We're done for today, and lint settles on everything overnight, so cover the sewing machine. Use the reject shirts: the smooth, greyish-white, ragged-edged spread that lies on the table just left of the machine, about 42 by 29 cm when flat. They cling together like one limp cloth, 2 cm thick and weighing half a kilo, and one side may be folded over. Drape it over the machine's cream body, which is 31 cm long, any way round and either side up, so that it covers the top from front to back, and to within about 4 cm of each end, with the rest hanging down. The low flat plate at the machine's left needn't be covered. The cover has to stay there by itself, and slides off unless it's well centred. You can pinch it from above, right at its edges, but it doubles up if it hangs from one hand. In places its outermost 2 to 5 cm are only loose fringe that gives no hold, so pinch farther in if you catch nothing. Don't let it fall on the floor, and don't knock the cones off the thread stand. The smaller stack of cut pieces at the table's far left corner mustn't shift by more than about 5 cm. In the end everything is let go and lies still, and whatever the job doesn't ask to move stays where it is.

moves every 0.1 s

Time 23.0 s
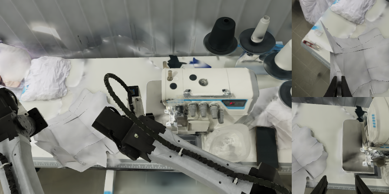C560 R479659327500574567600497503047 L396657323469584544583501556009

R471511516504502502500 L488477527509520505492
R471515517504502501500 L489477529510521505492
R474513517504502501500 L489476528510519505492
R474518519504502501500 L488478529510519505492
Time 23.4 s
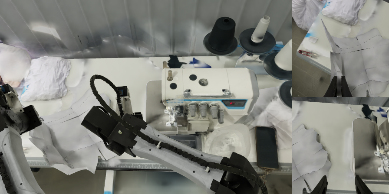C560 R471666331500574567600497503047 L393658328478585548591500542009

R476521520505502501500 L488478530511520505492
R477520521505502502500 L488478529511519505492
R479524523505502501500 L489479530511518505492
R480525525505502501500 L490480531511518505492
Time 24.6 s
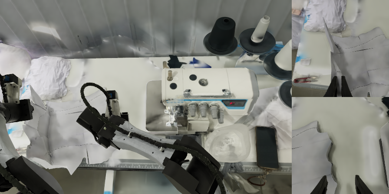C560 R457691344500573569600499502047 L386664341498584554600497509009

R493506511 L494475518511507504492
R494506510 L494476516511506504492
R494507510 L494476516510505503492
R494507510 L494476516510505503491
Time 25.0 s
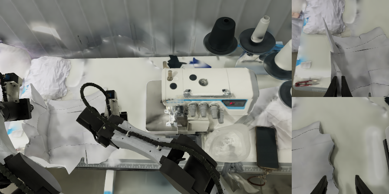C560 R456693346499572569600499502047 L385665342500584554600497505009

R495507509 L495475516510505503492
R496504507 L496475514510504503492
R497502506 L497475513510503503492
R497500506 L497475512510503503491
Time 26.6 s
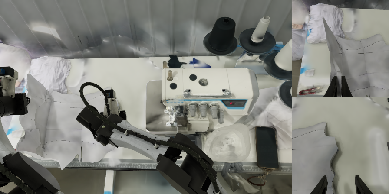C560 R455694348499572570600499502047 L384659346501579561600499501009

L500498499
hold
hold
hold
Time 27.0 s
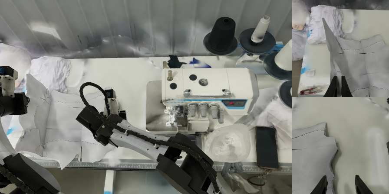C560 R455694348499572570600499502047 L384659346500579562600499501009

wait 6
R494507507500498500500
R488513514500495500500
R485520518500494500500
R486521516499493500500
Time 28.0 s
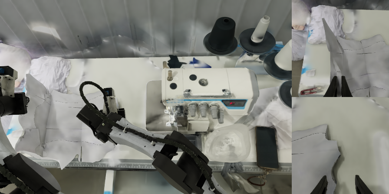C560 R453698352499571571600498504047 L384659346500579562600500501009

R485518511499493500500
R486509506499494502500
R488507502499495502500
R491508499499496502500
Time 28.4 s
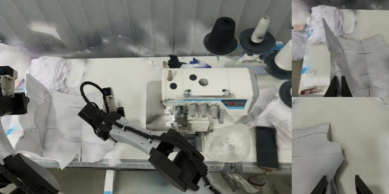C560 R451702355498571571600497507047 L384659346500579562600500501009

R492510499498497502500
R493513498498497502500
R494514497498497502500
R495513497498497502500
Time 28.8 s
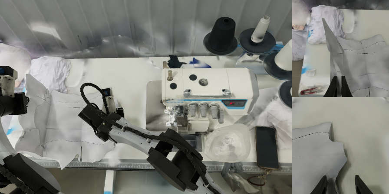C560 R450704356496570571600498508047 L384659346500579562600500501009

R496514497498498501500
R498515496497498500500
R499515495497498500500
R499511495497498500500
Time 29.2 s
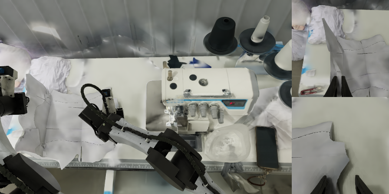C560 R449705356496570571600498508047 L384659346500579562600500501009

R499508495497498500500
R499509495497498500500
R499509495497498500500
R500508495497498500500
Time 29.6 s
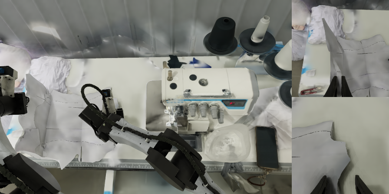C560 R449706356495570571600499508046 L384659346500579562600500501009

R500507496
R500506496
R501506496498498499500
R501506496498499499460
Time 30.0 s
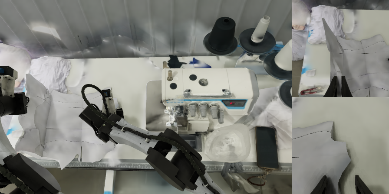C560 R448706356493570571600501509036 L384659346500579562600500501009

R502505496498499499460
R506506496498500497474
R507506496497500496491
R507506496497500496491
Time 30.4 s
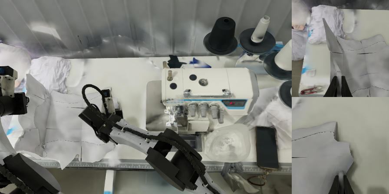C560 R447706356492570571600502509009 L384659346499579562600500501009

R507506496497500496491
R506505496498500496491
R506505496498500497491
R506505496498500497491
R505505496498500497491
R505505496498500497491
R505505496498500497491
R505505496498500497491
R505505496498500497491
R509493495498500497491 L499498500
R512481494498501497491 L497497500
R515468493498501497491 L495495500501499500491
R515455494499502498491 L493492501
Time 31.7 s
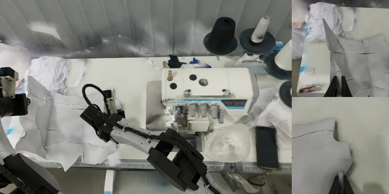C560 R452706354496573568600497509009 L385660345501580560600498501009

R512441495502502501491 L490489502503498501491
R509430496504503504491 L489485503504499502491
R503433500506503507491 L489484504504499502491
R503431499508503507491 L490481505505500503491
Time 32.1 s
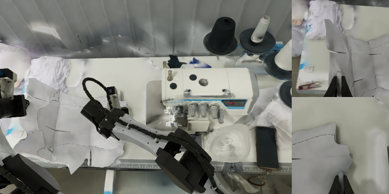C560 R458698351502576565599492507009 L385659343501581559600497502009

R502427499509503508491 L490479505507501503491
R501423499511503509491 L489478506507501503491
R502417498512503509491 L489475505509502504491
R498427501512502509491 L488475507509502505491
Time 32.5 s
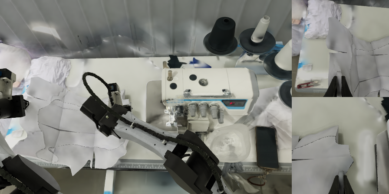C560 R461690348503577564599492506009 L385658342503581558600494502009

R500425499513503509491 L488474507510502506491
R501425498513503508491 L488471507510502506491
R504417495514504508491 L489467506511503507491
R501423498514503509491 L488468507511502507491
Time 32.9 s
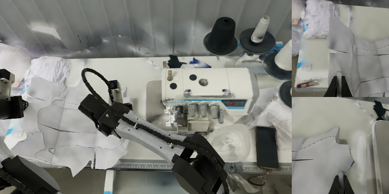C560 R463680346504576565600492504009 L386656341506581559600493500009

R503419497515503509491 L488466506512502507491
R505420495515503508491 L489465505513502507491
R506416491515503508491 L491460503515503507491
R503424494514502508491 L491462504514502508491
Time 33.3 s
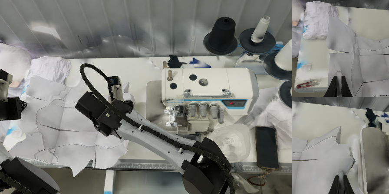C560 R466670343505573568600492502009 L386654339508579560600492498009

R506422492515503508491 L493458504515503508491
R508420490515503508491 L494456504515503508491
R507429492514502507491 L492461505514502508491
R504437494513501508491 L491465506513501508491
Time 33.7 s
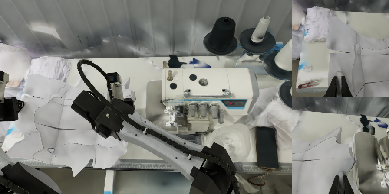C560 R467660341505570571600492500009 L387650338509577564600492496009

R506434492513502508491 L492464505514502508492
R507430489513502507491 L493462503514502507492
R507426487514502507491 L493461502515502507492
R508427487514502508491 L494460502515502508492
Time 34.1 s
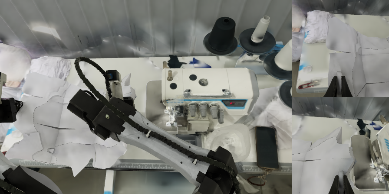C560 R468653338506568573600493498009 L387647336510574566600492495009

R509436490513502507491 L494463505514502508492
R510440491512501507491 L494466505513502507492
R508443492512501507491 L492468506512502507492
R507443492512501508491 L491469506512501507492
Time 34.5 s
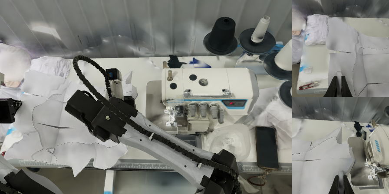C560 R470649337508566574600491497009 L389644335510572568599492493009

R506442492512501508491 L491469506512501507492
R506443492512501508491 L491470506512501507492
R507446492511501508491 L492470506512501507492
R507449492511501508491 L492469505512501508492
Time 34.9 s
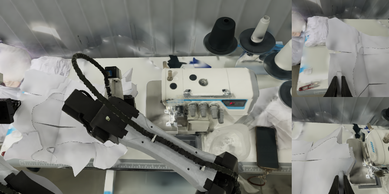C560 R471644336508565576600492496009 L389643335511571570599492492009

R506451493511500507491 L492470505511501508492
R505453494511500508491 L491472506511500507492
R504453495510500508491 L490474507510500507492
R504454496510500508491 L490475507510500507492
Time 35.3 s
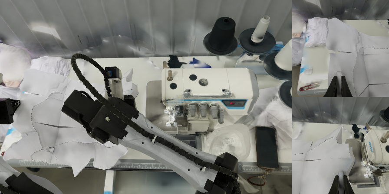C560 R471643335509564576600492496009 L389642334511570570599493491009

R504454496510500509491 L490475507510500507492
R503459496510500508491 L489475507510500507492
R503460496510500508491 L490477507509500507492
R502463496509499507491 L491482507508500506492
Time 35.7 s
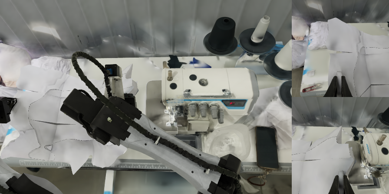C560 R472638335507561579600495495009 L388638335509567573600496491009

R502470497507499506491 L493488507506500505492
R501484498503499503491 L494494505503500503492
R499498500 L494499503
R497507500498499498491 L496502501
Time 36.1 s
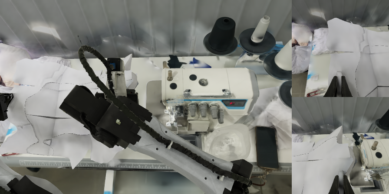C560 R473629334504556583600502494009 L388634336508563577599500490009

R497510500498499497491 L496505500
R497510500498499497491 L497506500
R497510500498499497491 L497506500
R509504501499499497491 L509500501499499499492
R522498502500500497491 L521494501
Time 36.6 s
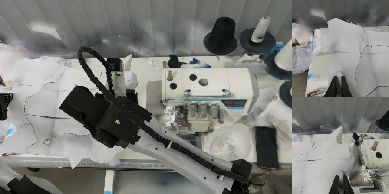C560 R473631334505556582600500495009 L388634336507564577600500490009

R535490502501500498491 L534488502501500499492
R546476500503500501491 L544483501
R549467499505499503491 L547481500503500499492
R536472500504499503491 L532487500
